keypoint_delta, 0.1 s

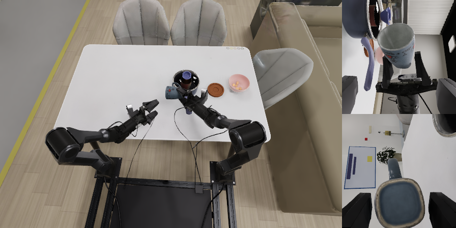R 43 766 533, -64 16 75, 14 99 -9, 57. L -82 761 447, 73 8 67, 9 -100 3, 80. Camera 955, -1 88 48, 100 1 0

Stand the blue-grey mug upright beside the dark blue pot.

R494485495492508481473429495 L507486503496483494508484502
